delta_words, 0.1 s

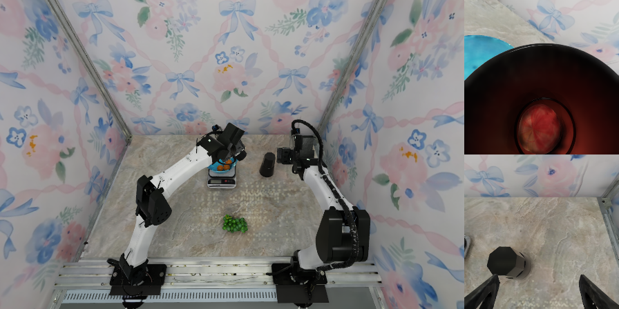R 254 683 563, 0 64 77, 100 0 0, 84. L 7 670 576, 20 71 68, 80 -52 30, 66. Camera 885, 0 78 63, 100 0 0

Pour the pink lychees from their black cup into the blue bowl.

R down 4 near 1 tipnear 1 close 1 L right 3 down 11 away 3 tipnear 6 ccw 2 tipright 5 close 41
